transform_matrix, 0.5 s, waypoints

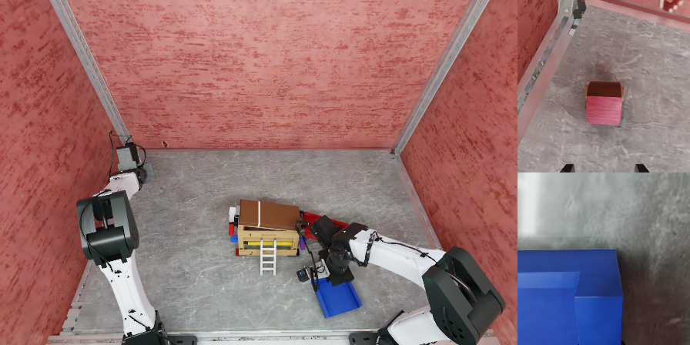R 187 -180 33, -2 -1 -100, 97 25 -2, 16. L 552 467 89, 67 23 -70, 33 -94 0, 34. Camera -101 51 885, 63 -2 -77, -1 -100 1
right matrix: -0.255 0.967 -0.016 0.187 0.967 0.255 -0.008 -0.180 -0.004 -0.017 -1.000 0.033; gripper: 0.016
left matrix: 0.663 0.330 0.672 0.552 0.233 -0.944 0.234 0.467 0.712 0.001 -0.702 0.089; gripper: 0.034

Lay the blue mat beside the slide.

right matrix: 0.228 0.949 0.218 0.225 0.965 -0.250 0.080 -0.227 0.130 0.192 -0.973 0.197; gripper: 0.000
left matrix: 0.662 0.330 0.673 0.552 0.234 -0.944 0.233 0.467 0.712 0.003 -0.702 0.089; gripper: 0.035
